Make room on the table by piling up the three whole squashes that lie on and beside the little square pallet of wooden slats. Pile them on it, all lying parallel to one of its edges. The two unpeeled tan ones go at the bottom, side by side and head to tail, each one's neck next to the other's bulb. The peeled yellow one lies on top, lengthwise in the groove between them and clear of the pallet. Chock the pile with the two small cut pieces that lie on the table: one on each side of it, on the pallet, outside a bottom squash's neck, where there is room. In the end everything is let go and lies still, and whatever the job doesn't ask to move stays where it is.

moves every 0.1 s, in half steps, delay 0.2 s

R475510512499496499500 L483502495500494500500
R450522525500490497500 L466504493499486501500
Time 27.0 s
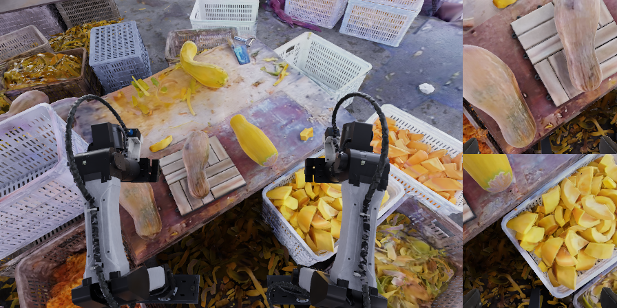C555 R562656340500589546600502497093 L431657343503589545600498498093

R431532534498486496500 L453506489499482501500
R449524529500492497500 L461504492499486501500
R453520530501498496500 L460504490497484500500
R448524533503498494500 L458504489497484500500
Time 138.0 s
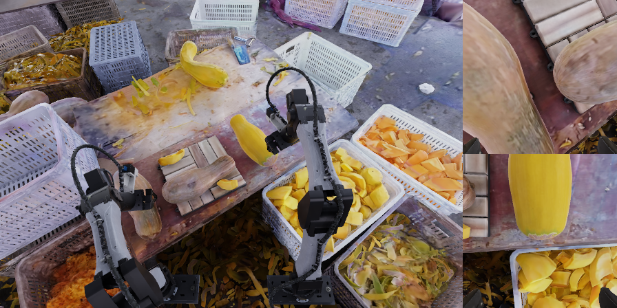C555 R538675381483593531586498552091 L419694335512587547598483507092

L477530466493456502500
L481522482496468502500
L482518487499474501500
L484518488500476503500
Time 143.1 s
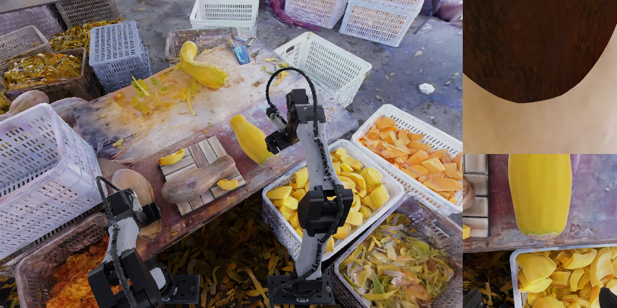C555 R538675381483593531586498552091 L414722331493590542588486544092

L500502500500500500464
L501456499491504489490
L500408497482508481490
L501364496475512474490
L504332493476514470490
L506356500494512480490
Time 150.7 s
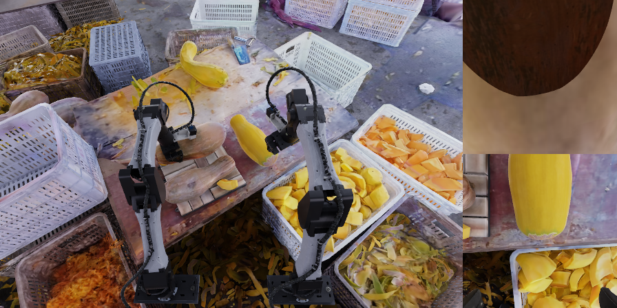C555 R538675381483593531586498552091 L440700390517598509541502409092

L518484460485496489490
L517484467490496491490
L516484474493498490490
L513484482497500492490
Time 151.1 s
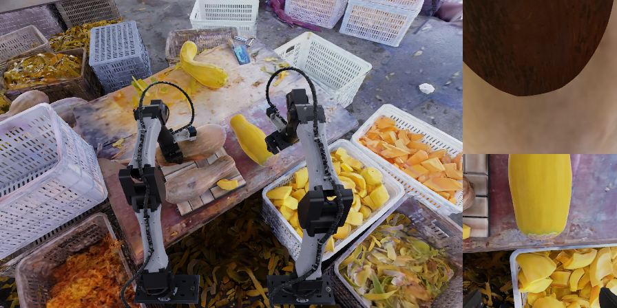C555 R538675381483593531586498552091 L441700387517598504542496409092

L514482488500500492490
L514482491502502491490
L514484494502502491490
L514484494502502491490
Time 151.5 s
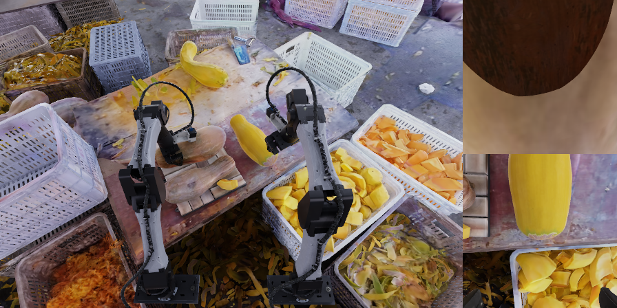C555 R538675381483593531586498552091 L441700385517598502543494410092

L514490499502502491490
L513496501501502490490
L513502501500502492490
L514504502500502492490
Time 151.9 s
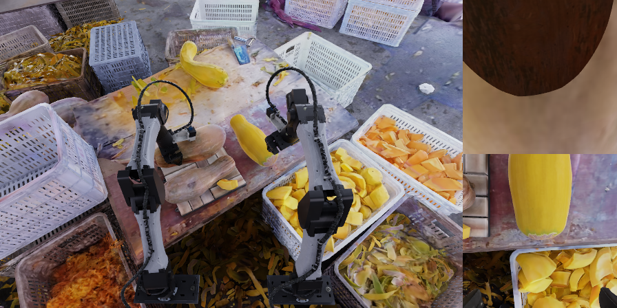C555 R538675381483593531586498552091 L441697384517598503543496410092

L514504502500502492490
L514504502500502492490
L513504501500502492490
L514504502500502492490
L514504502500502492490
L513502504500500492490
L513502504500500492490
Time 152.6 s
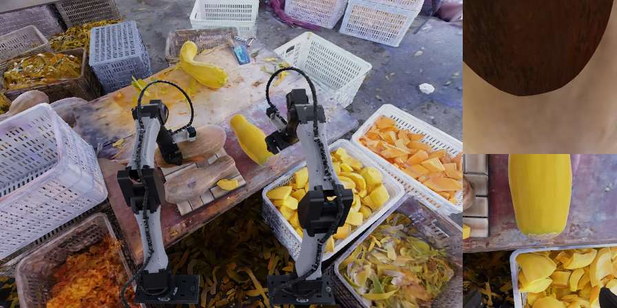C555 R538675381483593531586498552091 L441697384517598503542495410092

L520518505502502477490
L527534506503502462490
L537548507503504449490
L541542508507504442490
L544526514513504439490
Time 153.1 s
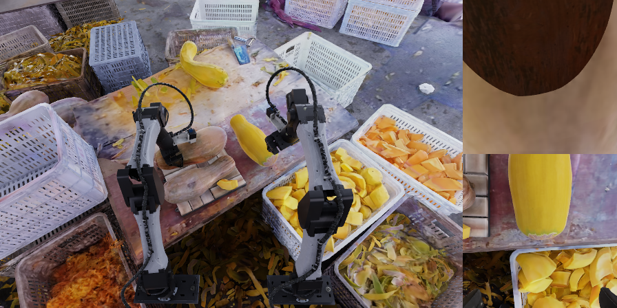C555 R538675381483593531586498552091 L442704383525597500541489410092

L552514518517504434490
L556496513516506441490
L554490509512506451490
L550486505508506461490
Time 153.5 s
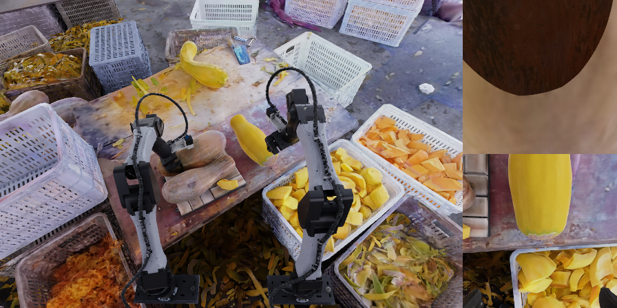C555 R538675381483593531586498552091 L441713384537593502541486410092

L544488502507506466490
L544486497503504467490
L541488494502504469490
L539492493500504470490
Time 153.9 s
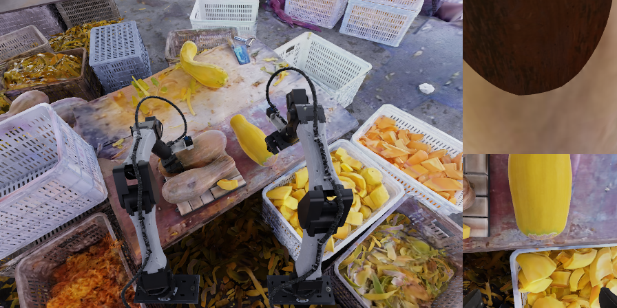C555 R538675381483593531586498552091 L442715385540592505540488409092

L536498493500502473490
L535502491499502475490
L532504492499502477490
L532504492496502478490
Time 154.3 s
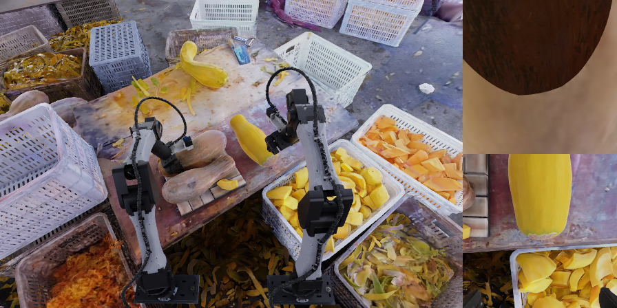C555 R538675381483593531586498552091 L441716385540591506539489409092

L534504493496502478490
L532502492496502478490
L532502492496502478490
L532504492496502478490
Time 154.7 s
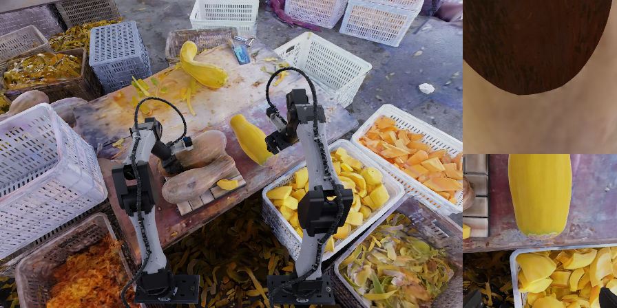C555 R538675381483593531586498552091 L441716385540591506539489409092

L532502492496502478490
L532502492496502478490
L531502493496502478490
L529500492496502480490
L529500492496502480490
L528500493496502480490
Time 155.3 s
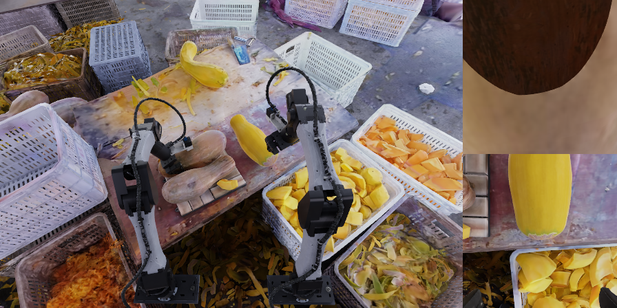C555 R538675381483593531586498552091 L441716385541591506539489409092

L528498493496502480490
L528498493496500480490
L529498495496502480490
L529498495496500480490
L528498496496500480490
L528498496498500482490
L528496496498500482490
L513502495497500492490
L496506496496500504490
L480512495496500516490
L463516493494500527490
